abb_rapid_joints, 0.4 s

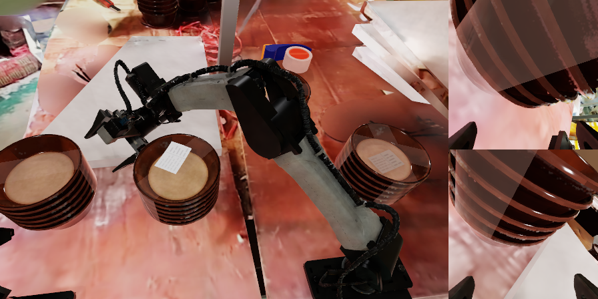R joints 43 149 117 -24 -63 -84, 310 192 65, -43 82 -37, 67 57 48, 94. L joints 66 115 42 -78 41 105, 135 342 57, 34 -87 -37, -42 -49 77, 94. Camera -88 -3 554, 61 -13 -78, -13 -99 7
T_ROB_R: MoveAbsJ [43.4,148.9,117.2,-23.8,-63.4,-83.8], vmax, fine, tool0;
T_ROB_R: g_MoveTo 94.0;
T_ROB_L: MoveAbsJ [66.3,114.8,41.8,-78.1,41.2,104.5], vmax, fine, tool0;
T_ROB_L: g_MoveTo 94.0;

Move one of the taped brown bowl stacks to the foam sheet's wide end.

T_ROB_R: MoveAbsJ [43.6,150.3,118.6,-23.2,-66.7,-83.9], vmax, fine, tool0;
T_ROB_L: MoveAbsJ [65.9,115.6,41.3,-82.1,43.5,105.8], vmax, fine, tool0;
